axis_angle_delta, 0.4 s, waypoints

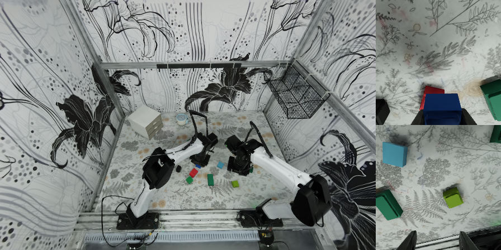R 197 -193 127, 0 0 -100, -35 -94 0, 47. L 269 -11 71, -2 1 -100, -44 -90 0, 31. Camera -119 54 906, 64 0 -77, -2 -100 -1

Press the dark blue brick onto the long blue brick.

right position: 0.0 0.0 0.0; rotation: -0.45 0.43 -0.79 0.1; gripper: 4.8
left position: -3.5 18.1 3.5; rotation: -0.01 -0.01 1.00 21.3; gripper: 0.0
